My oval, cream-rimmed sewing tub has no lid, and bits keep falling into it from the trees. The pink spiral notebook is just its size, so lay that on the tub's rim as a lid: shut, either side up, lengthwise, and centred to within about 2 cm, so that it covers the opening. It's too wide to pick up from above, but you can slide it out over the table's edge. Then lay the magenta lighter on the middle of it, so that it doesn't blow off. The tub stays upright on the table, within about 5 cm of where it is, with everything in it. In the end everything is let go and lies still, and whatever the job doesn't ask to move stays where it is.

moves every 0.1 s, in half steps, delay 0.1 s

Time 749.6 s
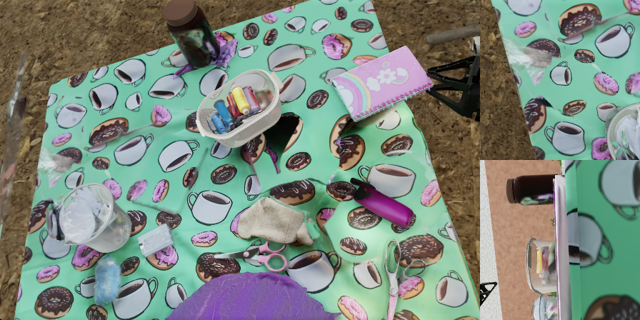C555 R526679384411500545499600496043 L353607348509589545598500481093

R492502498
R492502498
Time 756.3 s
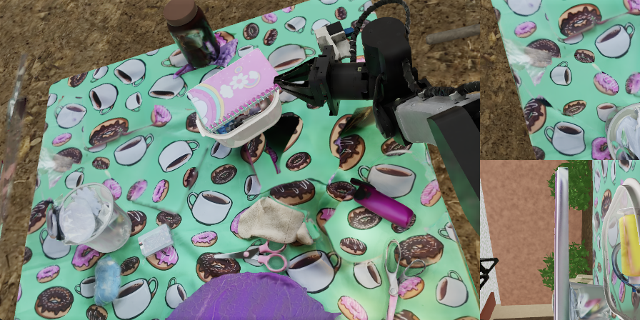C555 R466653377404503528502600498005 L353607348509589545598500481093

R496512500
R496508500
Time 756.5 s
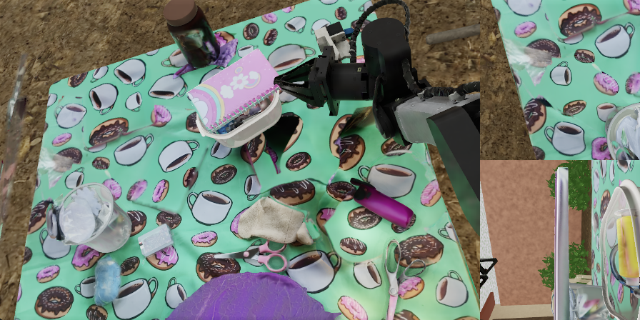C555 R466653377404503528503600498005 L353607348509589545598500481093

R496502498
hold
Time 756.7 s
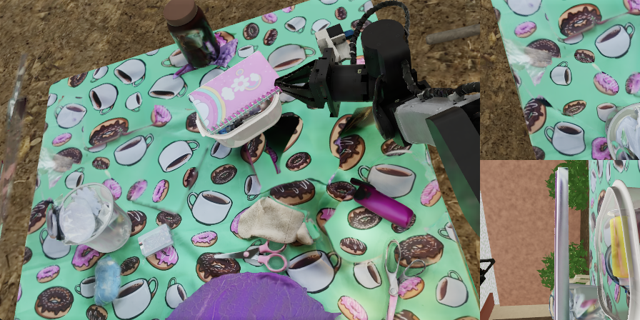C555 R466654377404504528503600498005 L353607348509589545598500481093

R498498498
hold
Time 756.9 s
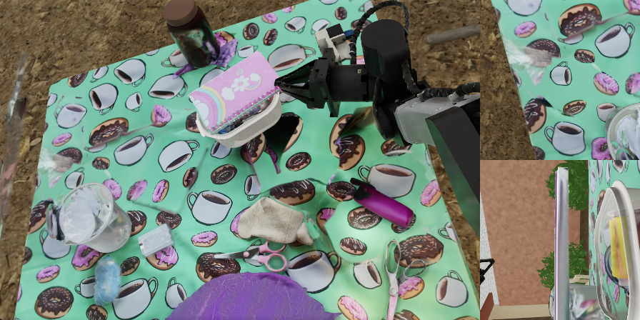C555 R465655377404504528503600498005 L353607348509589545598500481093

R498498498
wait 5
R500504500502500498495
R502510500
R502512500
R502518500500500496495
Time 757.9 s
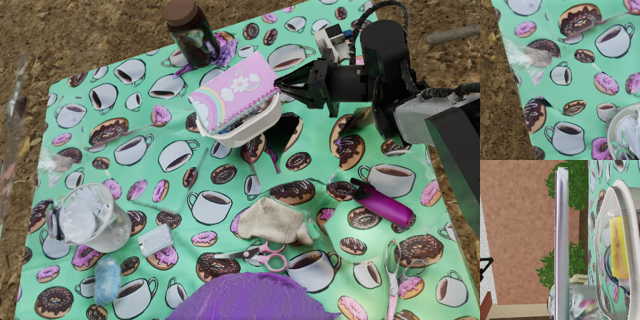C555 R465655377404504527504600499005 L353607348509589545598500481093

R502524500
R502524500
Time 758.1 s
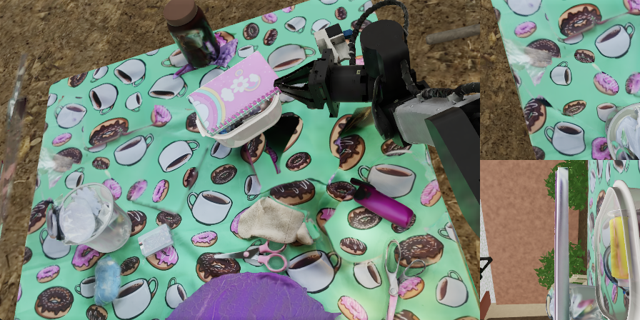C555 R465655377404504527504600500005 L353607348509589545598500481093

R502528500496500496495
R504528500496500496495
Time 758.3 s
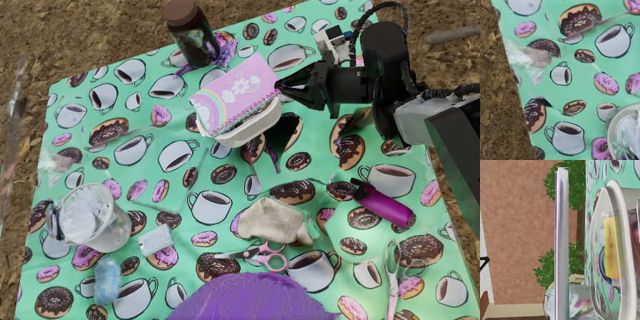C555 R465656377404505527505600500005 L353607348509589545598500481093

R504524500
R504524500
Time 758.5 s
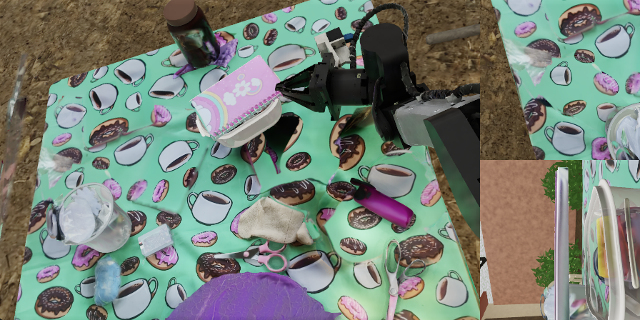C555 R465657377404505527505600500005 L353607348509589545598500481093

R504526502
R504528502
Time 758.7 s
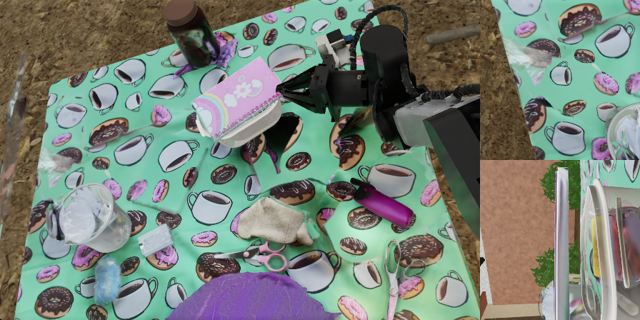C555 R465659377404506527506600499005 L353607348509589545598500481093

R504528502
R504524502
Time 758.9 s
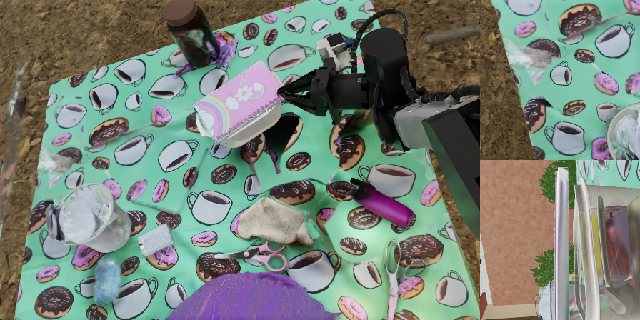C555 R465661377404507527506600498005 L353607348509589545598500481093

R504518502
R504516504
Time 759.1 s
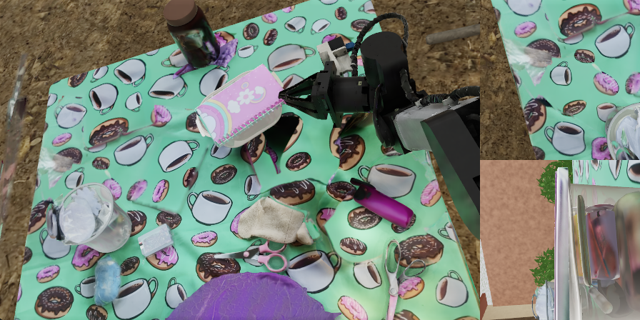C555 R465662377404507527506600498005 L353607348509589545598500481093

R504520502
R504524502
